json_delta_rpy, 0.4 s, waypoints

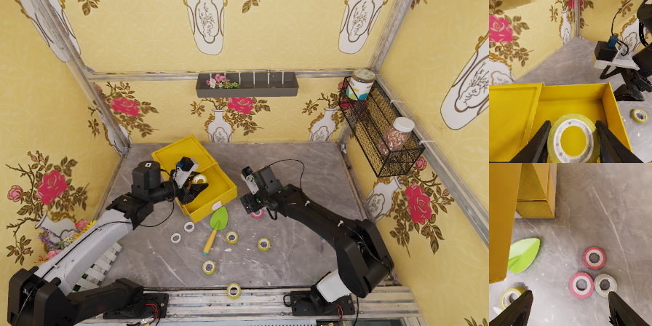R 331 -85 138, 50 36 -79, 57 -82 -2, 77. L 323 89 262, 56 -74 -38, -81 -58 -8, 48. Camera -131 -62 885, 65 0 -76, -1 -100 -2

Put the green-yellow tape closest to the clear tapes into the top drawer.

{"right": {"position": {"x": 32.0, "y": -12.2, "z": -33.4}, "rotation": {"roll": -5.9, "pitch": 7.7, "yaw": 3.9}, "grip": 0.85}, "left": {"position": {"x": 2.6, "y": -0.6, "z": 7.3}, "rotation": {"roll": -0.3, "pitch": -1.1, "yaw": 0.1}, "grip": 0.48}}
